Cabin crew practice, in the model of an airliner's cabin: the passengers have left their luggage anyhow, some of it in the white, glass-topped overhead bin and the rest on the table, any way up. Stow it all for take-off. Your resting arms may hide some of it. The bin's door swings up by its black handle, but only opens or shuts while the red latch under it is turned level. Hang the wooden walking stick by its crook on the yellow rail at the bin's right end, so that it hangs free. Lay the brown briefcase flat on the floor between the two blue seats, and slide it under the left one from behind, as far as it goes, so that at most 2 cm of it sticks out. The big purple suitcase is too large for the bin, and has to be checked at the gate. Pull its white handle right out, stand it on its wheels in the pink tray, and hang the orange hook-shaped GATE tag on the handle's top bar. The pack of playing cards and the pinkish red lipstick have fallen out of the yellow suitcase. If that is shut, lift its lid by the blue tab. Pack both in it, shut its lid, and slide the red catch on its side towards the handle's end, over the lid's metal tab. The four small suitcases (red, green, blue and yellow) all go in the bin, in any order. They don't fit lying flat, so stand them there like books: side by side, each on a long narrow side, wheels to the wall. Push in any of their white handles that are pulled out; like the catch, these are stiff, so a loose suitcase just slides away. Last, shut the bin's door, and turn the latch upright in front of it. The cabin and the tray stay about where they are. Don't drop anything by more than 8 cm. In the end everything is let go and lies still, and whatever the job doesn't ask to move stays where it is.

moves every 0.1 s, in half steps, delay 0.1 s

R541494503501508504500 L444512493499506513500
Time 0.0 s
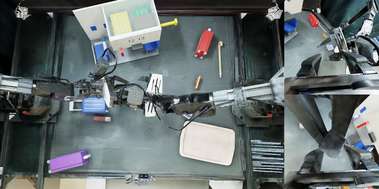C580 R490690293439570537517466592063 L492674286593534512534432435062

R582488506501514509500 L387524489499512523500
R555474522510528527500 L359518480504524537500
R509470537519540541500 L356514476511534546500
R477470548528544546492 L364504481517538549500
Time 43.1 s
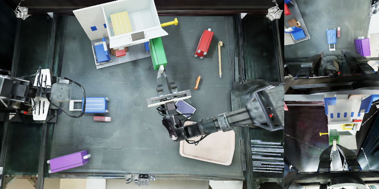C580 R510668303477504597403498478009 L431670277529596501502501400062

R503504498
hold
hold
hold
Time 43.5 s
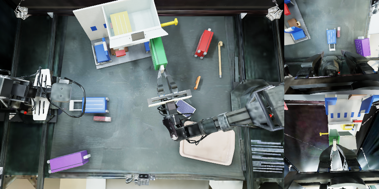C580 R511668304477504597403499477010 L431670277529596501502501400062

hold
hold
R495510513
R492516523
R493514525
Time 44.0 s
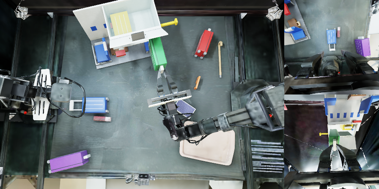C580 R510669304476504597403499476010 L431670277529596501502501400062

R496512530
R495510528
R495508528500500497492
R499508523
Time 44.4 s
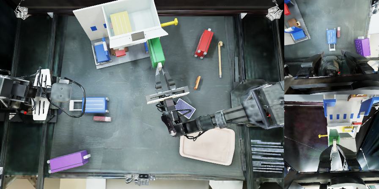C580 R509671307475504597403499475010 L431670277529596501502501400062

R499506520
R498504521
R497504524
R498504526
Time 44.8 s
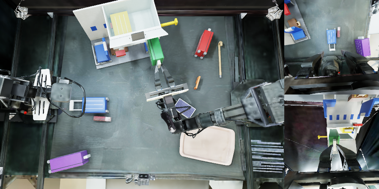C580 R508672310475504597403500475010 L431670277529596501502501400062

R501504519
R501504512
R501502509
R500502507
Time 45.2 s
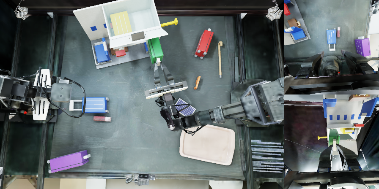C580 R508672311475504597403500475010 L431670277529596501502501400062

R501502509
R502502506
R502502506
hold
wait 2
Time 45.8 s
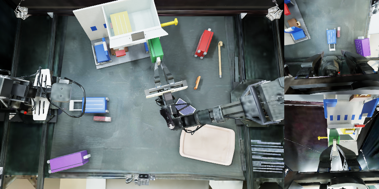C580 R508672312476504597403500476010 L431670277529596501502501400062

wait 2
R494502523
R491504546
R490504559
R491504557
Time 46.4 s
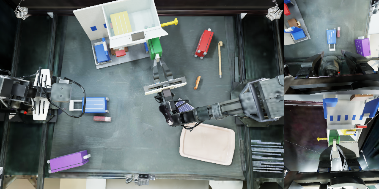C580 R507673317476504597403500476010 L431670277529596501502501400062

R490502551
R492502547
R493502549
R493502549
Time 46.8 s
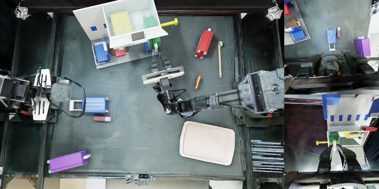C580 R506673326476503597403500476010 L431670277529596501502501400062

R494500533
R495502531
R494502529
R495502531
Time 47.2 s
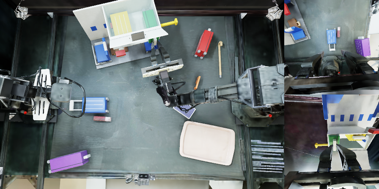C580 R505673333475503597403501475010 L431670277529596501502501400062

R496502522
R495502518
R495500518
R495500521
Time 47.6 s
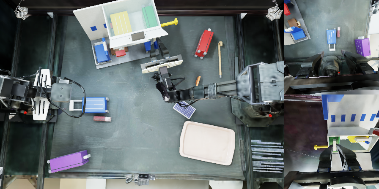C580 R504673336475503597403501475010 L431670277529596501502501400062

R495500521500502500492
R495500521
R496502515
R497500510
